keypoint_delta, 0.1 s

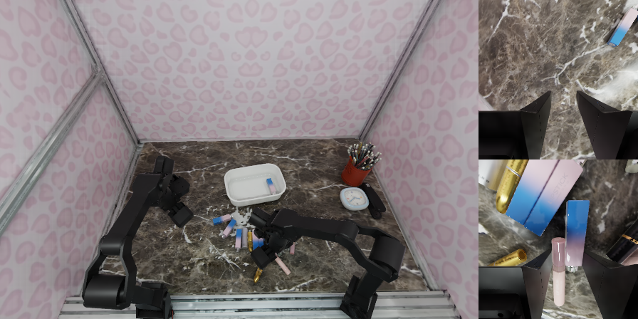R 124 869 287, 0 100 -1, 80 1 60, 31. L -234 753 405, 1 97 25, 72 17 -67, 32. Camera 884, 0 77 64, 100 0 0

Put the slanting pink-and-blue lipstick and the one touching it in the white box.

R501485499525501518476501482 L500500500497499503503501497
